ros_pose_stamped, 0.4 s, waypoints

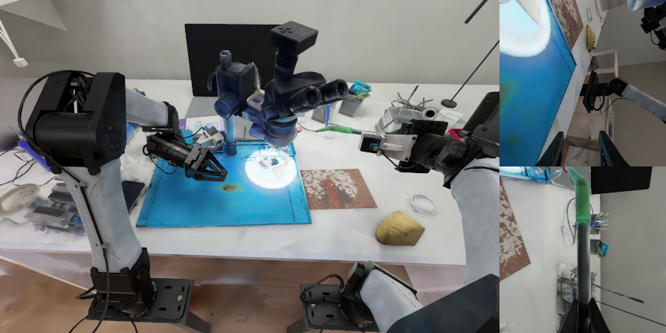R 297 -320 230, 88 8 -47, 48 -6 88, 11. L 264 75 118, -26 -90 -34, -32 -25 91, 36. Camera -79 -11 546, 66 2 -75, 3 -100 0
right_pose: {position: {x: 0.2974, y: -0.3201, z: 0.2299}, orientation: {x: 0.610, y: 0.603, z: 0.399, w: 0.325}}
right_gripper: {position: 0.0113}
left_pose: {position: {x: 0.2638, y: 0.0752, z: 0.1182}, orientation: {x: 0.790, y: -0.213, z: -0.012, w: 0.575}}
left_gripper: {position: 0.0357}

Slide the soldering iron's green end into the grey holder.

right_pose: {position: {x: 0.3374, y: -0.4229, z: 0.3524}, orientation: {x: 0.730, y: 0.463, z: 0.290, w: 0.412}}
right_gripper: {position: 0.0000}
